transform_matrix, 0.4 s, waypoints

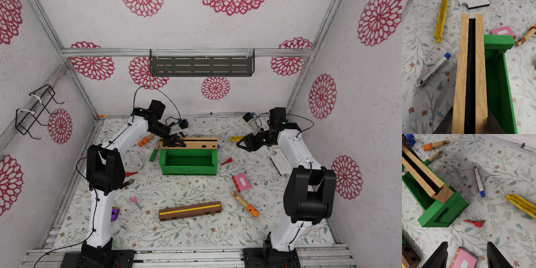R 412 -233 186, 38 61 -70, 67 -70 -25, 48. L 442 25 154, -2 -75 -66, -100 3 -1, 34. Camera -117 -51 881, 64 0 -77, -1 -100 -1
right matrix: 0.643 0.665 0.380 0.412 0.367 -0.703 0.609 -0.233 0.673 -0.252 -0.696 0.186; gripper: 0.048
left matrix: -0.025 -1.000 -0.019 0.442 -0.662 0.031 -0.749 0.025 0.749 -0.006 -0.663 0.154; gripper: 0.034

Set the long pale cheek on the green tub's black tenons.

right matrix: 0.642 0.665 0.381 0.412 0.367 -0.703 0.609 -0.233 0.673 -0.251 -0.695 0.186
left matrix: -0.027 -0.999 -0.017 0.442 -0.662 0.030 -0.749 0.025 0.749 -0.009 -0.662 0.154; gripper: 0.058
